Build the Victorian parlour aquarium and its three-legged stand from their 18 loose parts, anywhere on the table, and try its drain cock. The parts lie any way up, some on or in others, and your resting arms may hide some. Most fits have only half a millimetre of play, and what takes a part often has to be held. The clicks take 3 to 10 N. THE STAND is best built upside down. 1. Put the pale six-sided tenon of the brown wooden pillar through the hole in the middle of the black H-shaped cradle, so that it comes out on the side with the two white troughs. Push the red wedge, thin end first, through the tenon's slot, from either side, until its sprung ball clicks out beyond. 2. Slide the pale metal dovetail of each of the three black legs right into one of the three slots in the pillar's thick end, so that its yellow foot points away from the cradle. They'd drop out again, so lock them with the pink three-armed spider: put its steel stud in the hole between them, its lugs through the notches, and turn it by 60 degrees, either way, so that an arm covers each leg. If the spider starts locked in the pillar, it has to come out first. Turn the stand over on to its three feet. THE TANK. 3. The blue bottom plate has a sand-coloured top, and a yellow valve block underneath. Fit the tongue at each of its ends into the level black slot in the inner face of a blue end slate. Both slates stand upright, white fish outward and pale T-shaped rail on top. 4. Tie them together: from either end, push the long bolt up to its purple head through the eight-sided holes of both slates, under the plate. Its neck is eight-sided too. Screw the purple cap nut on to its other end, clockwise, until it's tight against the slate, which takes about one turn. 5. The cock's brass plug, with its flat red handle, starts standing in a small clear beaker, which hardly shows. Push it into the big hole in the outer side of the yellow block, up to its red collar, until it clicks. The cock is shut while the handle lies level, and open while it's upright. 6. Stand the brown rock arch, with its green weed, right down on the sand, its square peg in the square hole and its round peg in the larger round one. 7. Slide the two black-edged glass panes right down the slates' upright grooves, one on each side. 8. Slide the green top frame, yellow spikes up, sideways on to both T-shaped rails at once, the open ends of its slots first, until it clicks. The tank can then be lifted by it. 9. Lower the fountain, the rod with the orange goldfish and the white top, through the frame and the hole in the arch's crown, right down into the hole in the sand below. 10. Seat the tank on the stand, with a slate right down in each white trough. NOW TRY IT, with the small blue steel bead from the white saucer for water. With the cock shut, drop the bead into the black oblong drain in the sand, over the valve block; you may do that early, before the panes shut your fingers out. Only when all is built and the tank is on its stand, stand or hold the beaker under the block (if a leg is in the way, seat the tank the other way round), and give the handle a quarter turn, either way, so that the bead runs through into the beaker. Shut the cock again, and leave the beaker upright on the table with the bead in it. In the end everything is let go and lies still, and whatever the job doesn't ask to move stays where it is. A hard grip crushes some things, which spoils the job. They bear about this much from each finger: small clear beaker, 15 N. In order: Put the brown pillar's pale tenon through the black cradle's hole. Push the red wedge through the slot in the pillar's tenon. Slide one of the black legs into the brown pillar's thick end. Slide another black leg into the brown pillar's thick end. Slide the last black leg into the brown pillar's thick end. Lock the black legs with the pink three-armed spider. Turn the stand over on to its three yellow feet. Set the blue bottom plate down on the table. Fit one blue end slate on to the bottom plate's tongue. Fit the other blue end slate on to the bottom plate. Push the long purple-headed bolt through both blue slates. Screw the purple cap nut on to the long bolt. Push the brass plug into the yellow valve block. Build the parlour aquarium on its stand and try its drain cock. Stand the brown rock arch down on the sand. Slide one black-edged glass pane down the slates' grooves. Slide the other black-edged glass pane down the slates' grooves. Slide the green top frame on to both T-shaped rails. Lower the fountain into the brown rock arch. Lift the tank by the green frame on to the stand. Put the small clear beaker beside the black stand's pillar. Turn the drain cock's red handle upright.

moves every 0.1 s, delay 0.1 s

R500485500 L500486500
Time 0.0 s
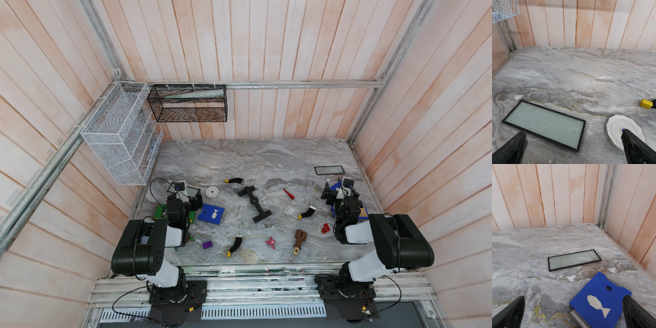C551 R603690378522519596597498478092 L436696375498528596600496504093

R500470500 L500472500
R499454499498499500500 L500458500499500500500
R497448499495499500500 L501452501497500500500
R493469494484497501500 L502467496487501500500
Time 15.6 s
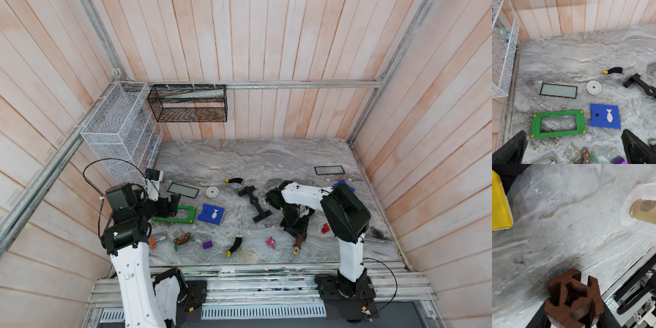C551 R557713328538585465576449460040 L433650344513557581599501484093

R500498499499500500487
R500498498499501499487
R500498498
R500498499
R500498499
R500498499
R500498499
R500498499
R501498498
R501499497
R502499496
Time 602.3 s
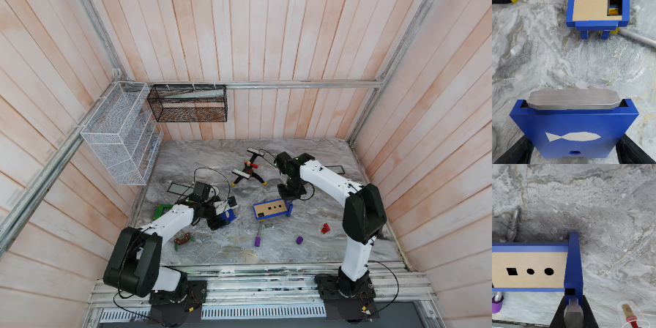C551 R546696361502600501597498523012 L481704350558576529533510406078

L536472506509505465490
L535473505509507466490
L535473505509509466490
L534472504509511467490
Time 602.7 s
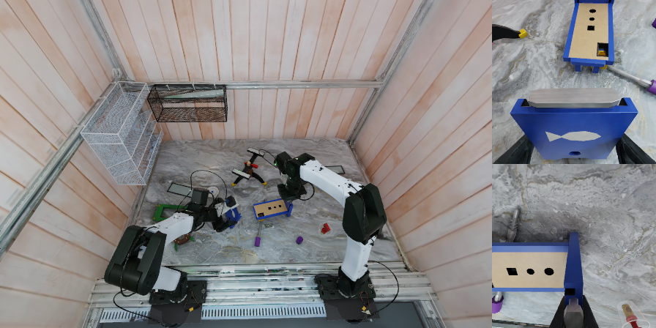C551 R546696361502600501597498523012 L487704350574560530535503406078

L533471502509513467490
L531473501509513473490
L527476500508512478490
L523478499508510483490
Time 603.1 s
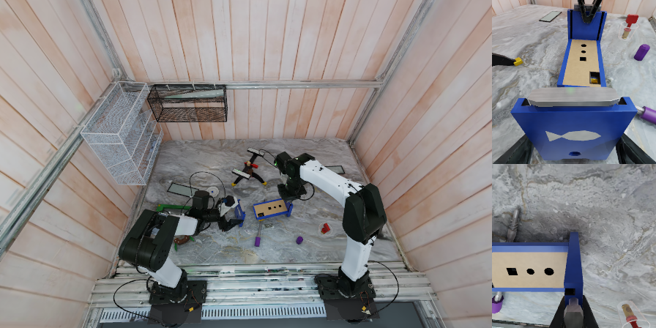C551 R546696361502600501597498523012 L494703351588539527530497405078

L519479498507509487490
L517481498507507490490
L515483498507506492490
L515485499508506494490
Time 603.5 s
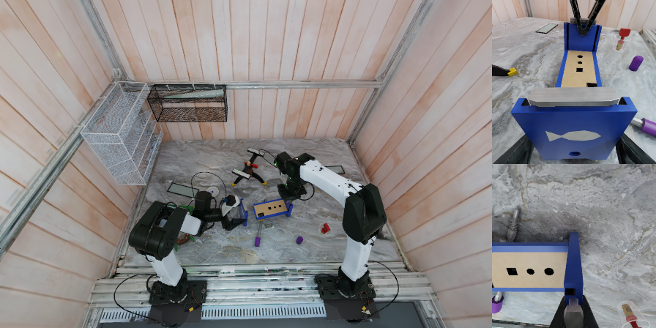C551 R546696361502600501597498523012 L498703352592531524527494404078

L515487499508505495490
L513488500507505495490
L510488501507504495490
L507487502506503496490
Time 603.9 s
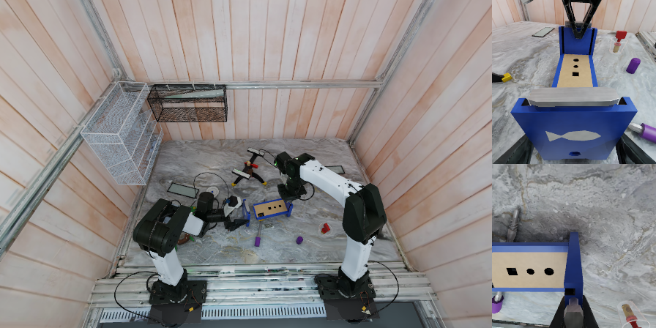C551 R546696361502600501597498523012 L501703351593529523525496403078

L507487501505503496490
L506487501505503497490
L506487501505503497490
L506488501506503497490
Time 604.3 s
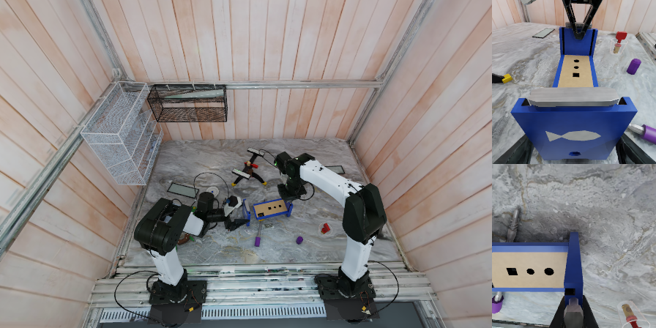C551 R546696361502600501597498523012 L501703351593529523525496403078

L506488501506503497490
L506488500506503497490
L506487501506503497490
L506487501506503497490
L506488501506503497490
L506487501506503497490
L506487501506503497490
L506487501506503497490
L506488501506503497490
L506487501506503497490
L506488501505503497490
L505488501505503497490
L505488501505503497490
L505488502506503497490
L505488502506503497490
L505488502506503497490
L505488502506503497490
L505488502506503497490
L505488502505503497490
L504489502505503497490
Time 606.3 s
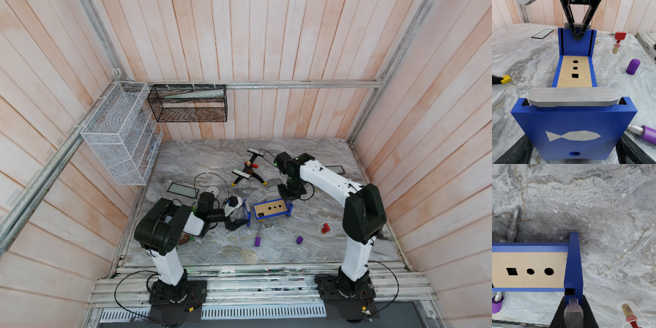C551 R546696361502600501597498523012 L501702351593528522524496403078

L503491501504502498490
L503493500503502498490
L502494500502501498490
L502494500502501498490
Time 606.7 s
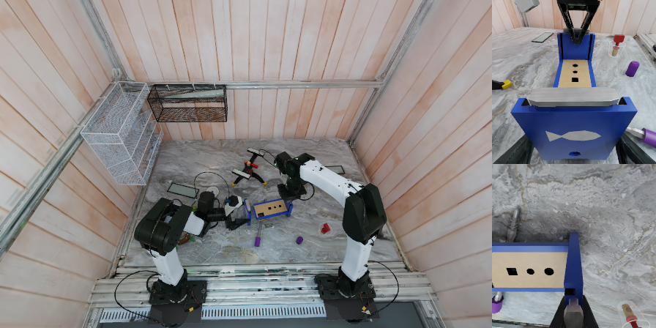C551 R546696361502600501597498523012 L502701352594526522524498403078

L502495500
L501496500
L501496499
L501496499
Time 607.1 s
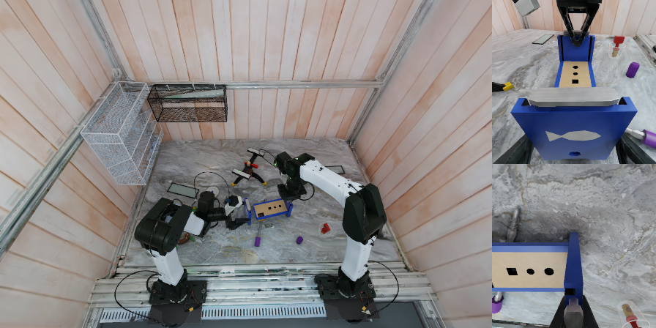C551 R546696361502600501597498523012 L502701352594526522524499403078

L501496499
L501496499
L501496499
L501496499
L501497499
L501498500
hold
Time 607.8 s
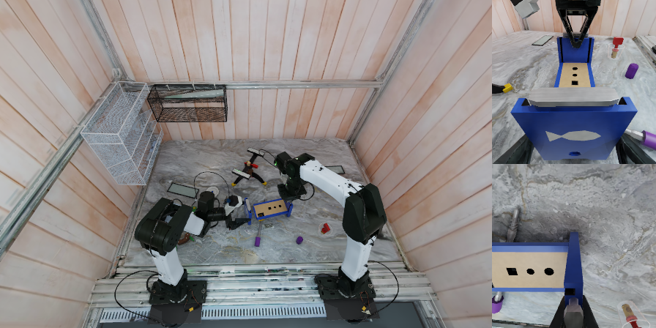C551 R546696361502600501597498523012 L502700352594525522523499403078

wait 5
L502502501501501499490
L504504501501501498490
L504505501
L505504502501501497490
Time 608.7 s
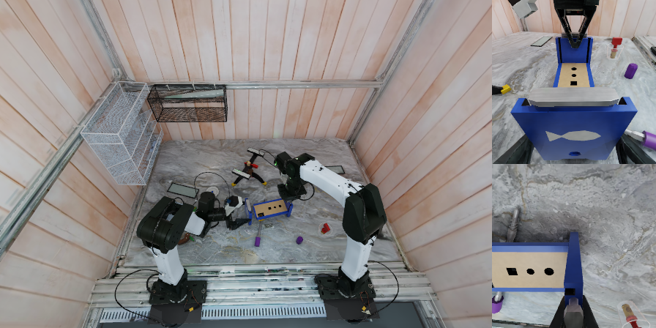C551 R546696361502600501597498523012 L503702352595524521522498402078

L505502503502500497490
L505502503502500497490
L506500503
L507499504
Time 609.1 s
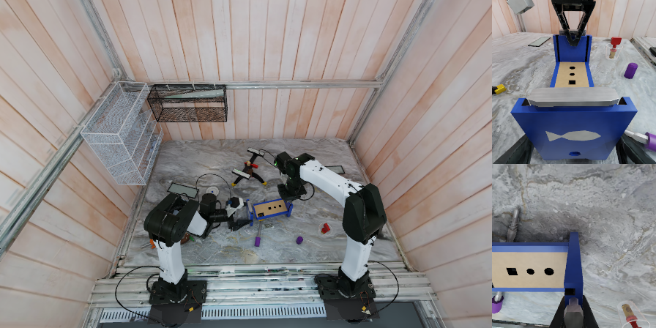C551 R546696361502600501597498523012 L505703352596522520521499402078

L505499504
L503500504
L500501505
L499502505
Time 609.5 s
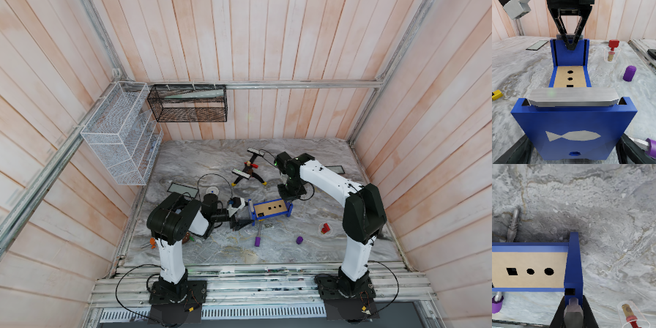C551 R546696361502600501597498523012 L506702351596520519519499402078

L499502505
L499503504
L499502504
L499503504
L499503504
L499503504
L499503504
L499502504
L499502504
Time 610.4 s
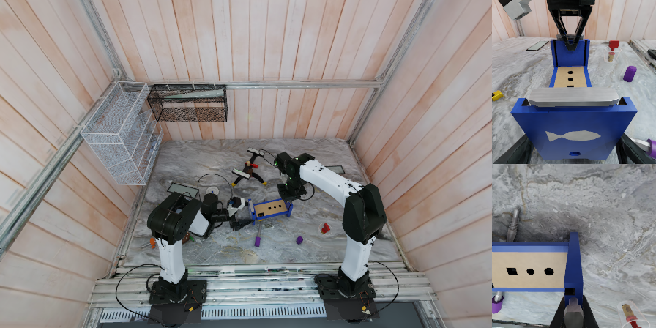C551 R546696361502600501597498523012 L506703352596520519520499402078

L499501503
L499501503
L499501503
L499501502
L499501502
L499501502
L499501502
L499501502
L499501502
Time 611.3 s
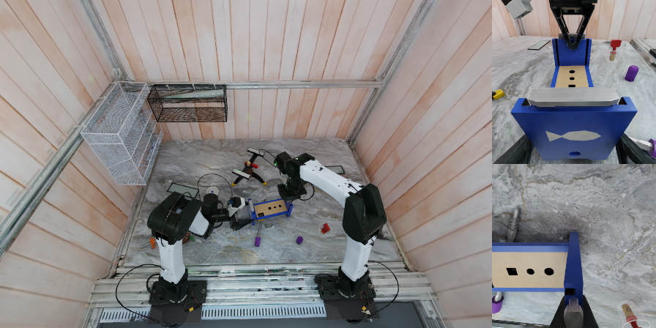C551 R546696361502600501597498523012 L506703352596520520521500402078

hold
hold
hold
hold
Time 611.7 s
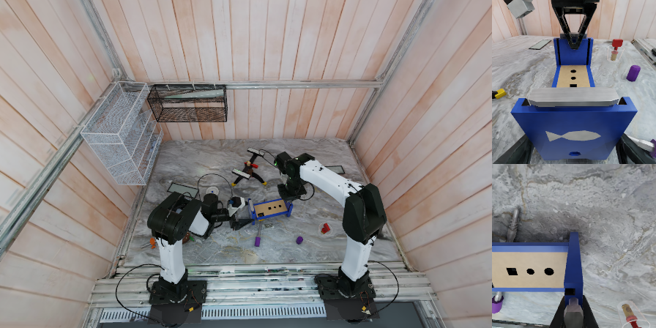C551 R546696361502600501597498523012 L506703353596521521521500402078

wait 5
L503501501
L505503502
L504502502
L503501501
L502501499
hold
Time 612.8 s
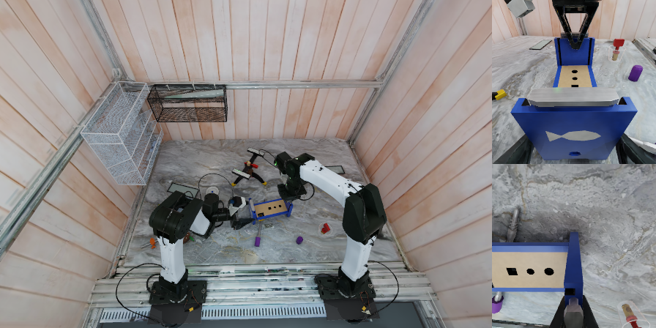C551 R546696361502600501597498523012 L507703353596520521521500402078

L502501499
hold
hold
hold
hold
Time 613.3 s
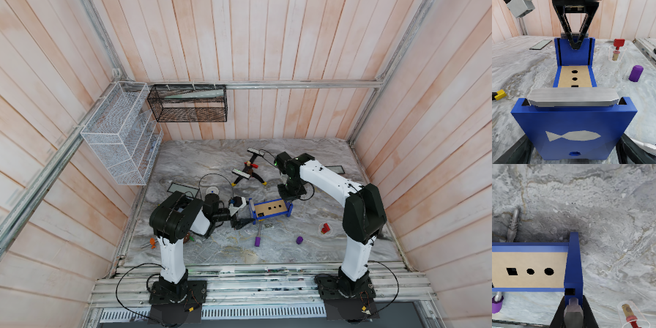C551 R546696361502600501597498523012 L507703353596521521522500402078

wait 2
L501501500
L503501500
L504501500
L504501500
L504501501
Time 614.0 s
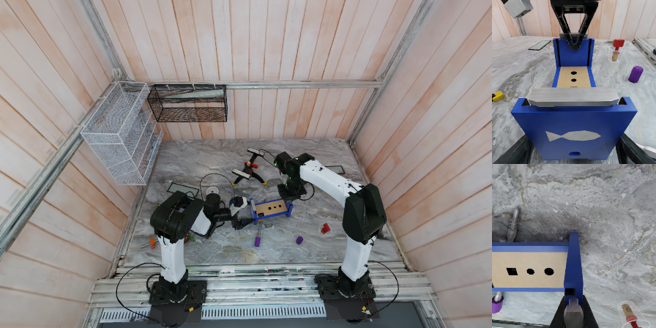C551 R546696361502600501597498523012 L508703353596520521521500402078

L504501501
L503501501
hold
hold
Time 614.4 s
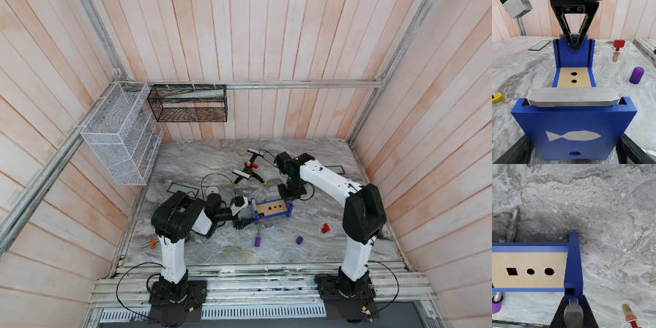C551 R547696361502600501597498523012 L509703353596520521521500402078

hold
L501501500
R500500499 L500500499
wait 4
R499500499 L500501499500500500515
R497500499 L500501499500500500515
R497500499 L499500500500500500512
R497500499 L498500501
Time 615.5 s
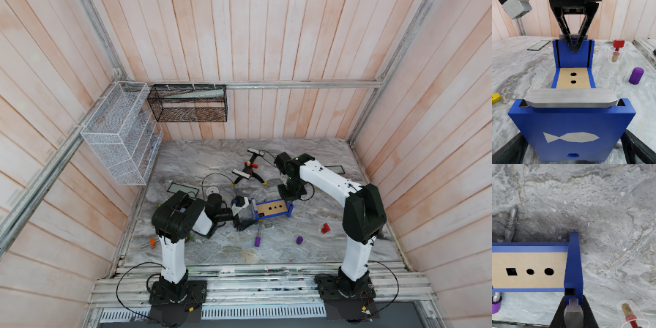C551 R547696361503600500597497523012 L510703353596521521521500402091

R497500499 L498500501
R497500499 L498500501
R497500499 L498501501
R498500499 L498500501
L498500501
L498500501
L498500501
L498501501
L498500501
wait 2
R500500500500500500534
R500500500500500500534
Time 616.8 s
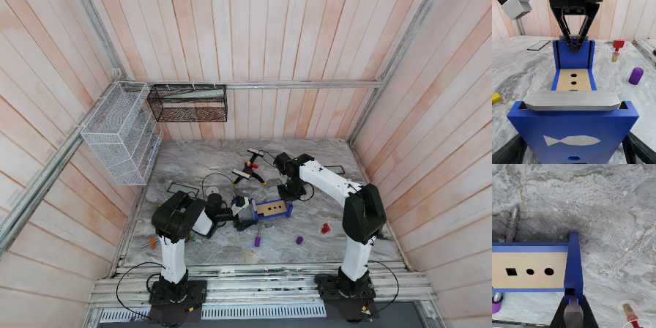C551 R546696361502600500597498523019 L510703353596521521521500402092

R501500500500500500526
R502500501
R503500501
R504500502
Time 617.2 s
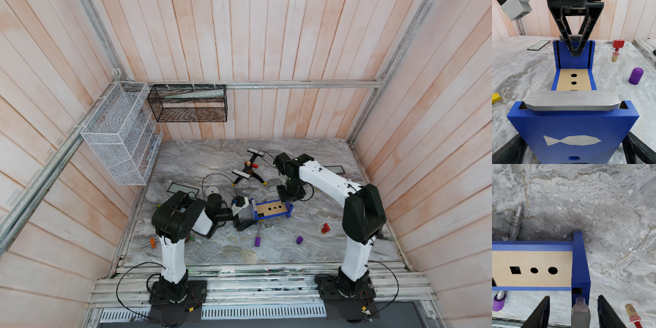C551 R545696360501600499597500523045 L510703353596521521521500402092

R504500502
R504500502
R504500502
R504500502
R504500502
R503500501
R503500501
R502500501
R502500501
R502500501
R502500501
R502500501
R502499502
R502500501
R502500501
R502499501
R502499501 L498499499
R502499501 L496499498
L493498498
L492497498
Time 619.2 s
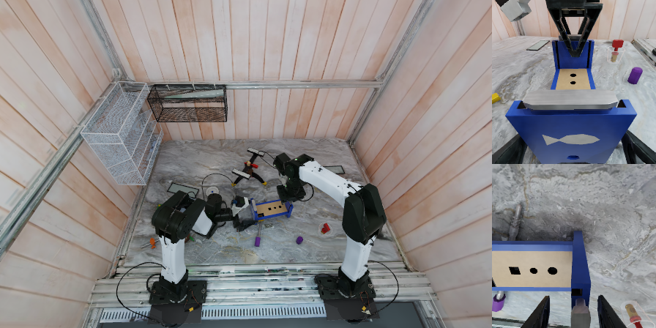C551 R545696360501600499597499523045 L509704353596521520521500402092

L490494498
L489491497
L487490497
L486491496
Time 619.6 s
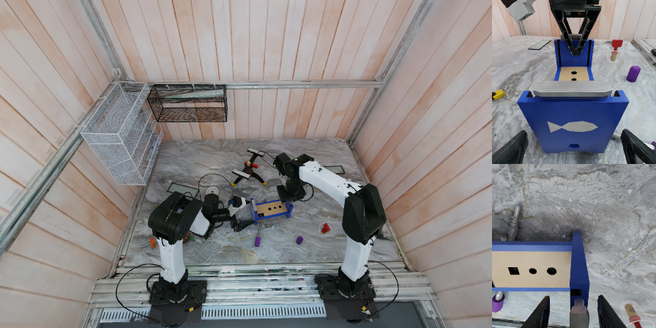C551 R546696360501600499597499523045 L506702352596520521521500402092

L485492495
L484493494
L483491493
L483490493
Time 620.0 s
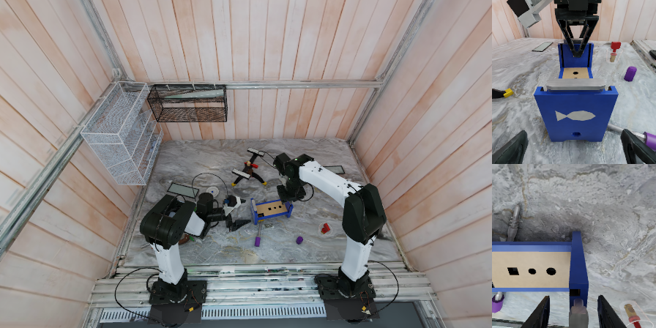C551 R546696360502600500597499523045 L501699352596520522522501402092

L482486492
L481484491497501501500
L486488487489499504500
L491495483482497506500
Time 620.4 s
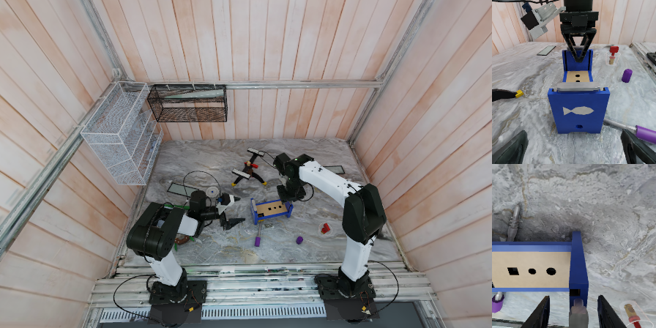C551 R546696360502600500597499523045 L496694351595519523523502403092

L499506480475495508495
L502514482471492510495
L504518484469489512494
L504517485470487513500
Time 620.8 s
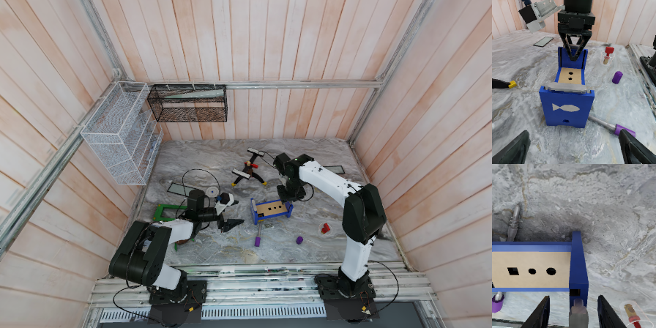C551 R546696360502600500597499523045 L495692346593528522526488404087

L503514488472485514495
L503512490473484515500
L503512490475482517495
L502512490476481518500
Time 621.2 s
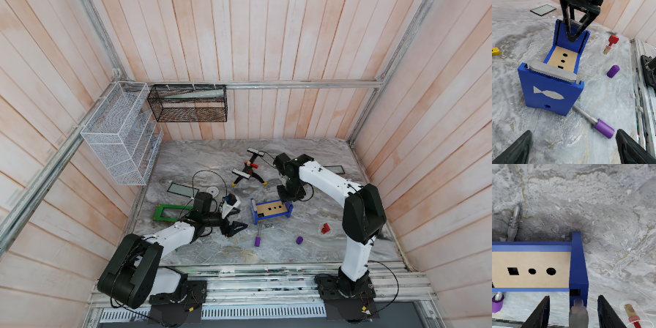C551 R546696360502600500597499523045 L499695340586547521539468414080

L501513489478479519494
L499512490480478519500
L499512489482476520494
L498510489485475520500
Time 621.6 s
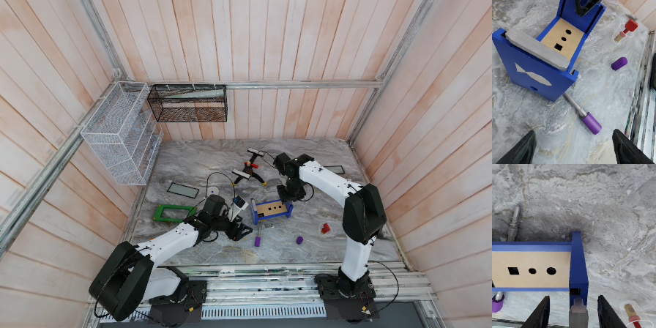C551 R546696360501600500597499523045 L502698334573565521556461427073

L498509489489473521493
L497508490493472521495
L496508492497471521493
L495508493501470520500
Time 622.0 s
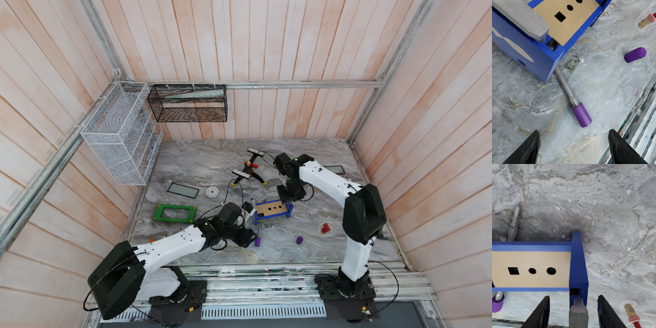C551 R546696360501600500597499523045 L505700326556579526573468440065

L494509494505470518494
L493508495509470517500
L493506496514471514493
L494502498518472512495
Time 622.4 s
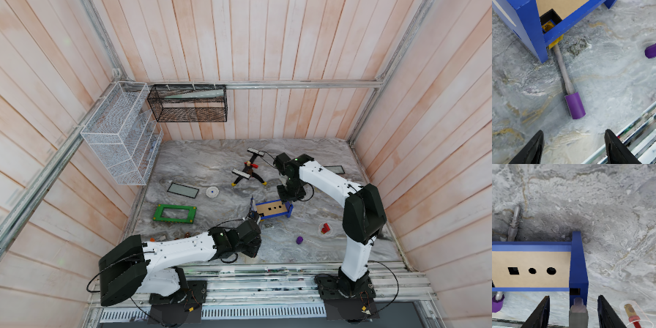C551 R546696360501600500597499523045 L508703320538585535586481452058

L495501497522473508493
L496499498526474505495
L497497499529477501492
L497495502530480498494
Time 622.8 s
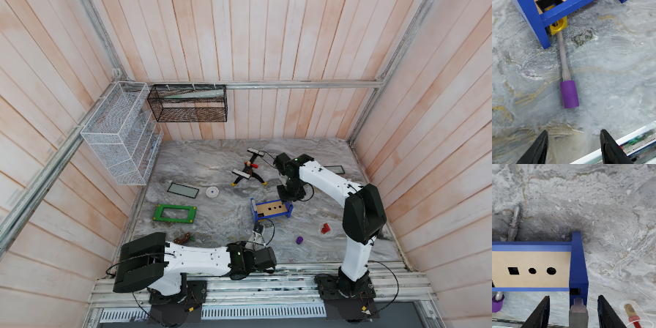C551 R546696360501600500597499523045 L510708313522580556594498465048

L495491508526484496500
L496490515520487496500
L497491519515490496500
L497495518512493498500
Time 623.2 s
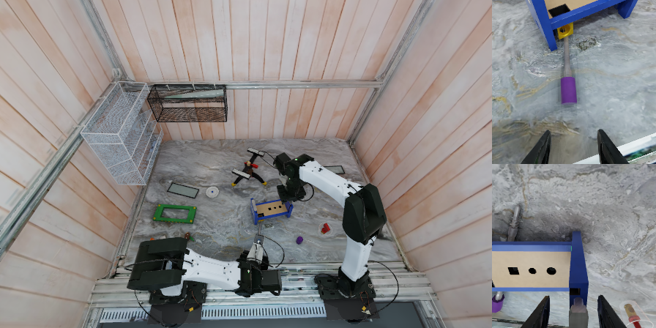C551 R546696360501600500597499523045 L511708312519569570596500474045

L496498517511495500500
L494500517510495501500
L492503516510496503500
L492502514509497504500
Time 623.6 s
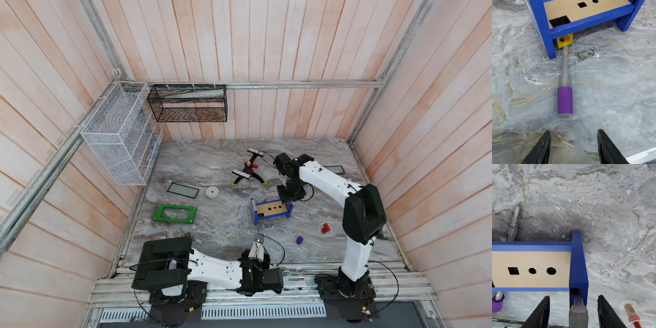C551 R546696360501600500597499523045 L513709315520566572597496476045

L491500511508497504500
L490498510508497504500
L489497509507497504500
L488498509507497505500
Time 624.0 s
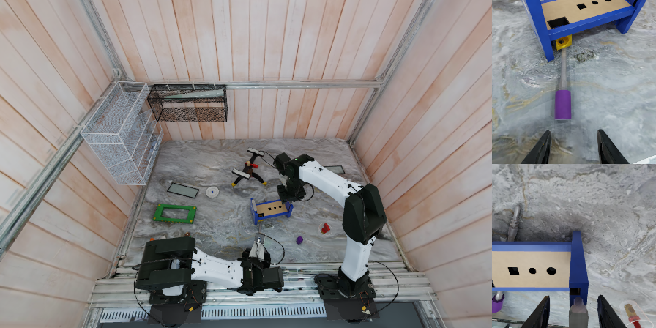C551 R546696360501600500597499523045 L514710315521565573597496476045

L488498509507497505500
L488498509507497505500
L488498508507497505500
L488498508507497505500
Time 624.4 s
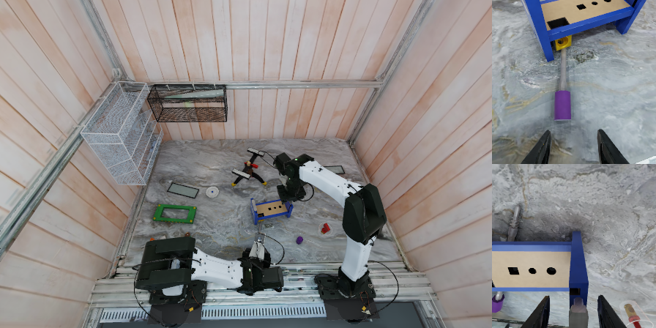C551 R546696360501600500597499523045 L514710316521565573597496476045

L488498508507497505500
L488498508507497505500
L488498508507497506500
L487498508507497506500
L488498507506497505500
L489499507505497505500
